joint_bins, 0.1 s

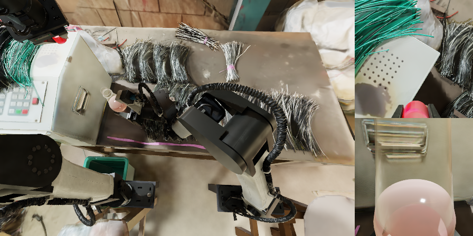R joints 48 127 55 68 -31 -7, 285 242 91, 18 98 -7, 98 -17 7, 51. L joints 16 99 117 -77 -8 -14, 379 338 298, 44 26 -86, 53 -85 1, 26. Camera 60 16 552, 37 4 -93, 4 -100 -3

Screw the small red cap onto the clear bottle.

124 129 130 129 124 122 97 125 115 115 132 130 131 39
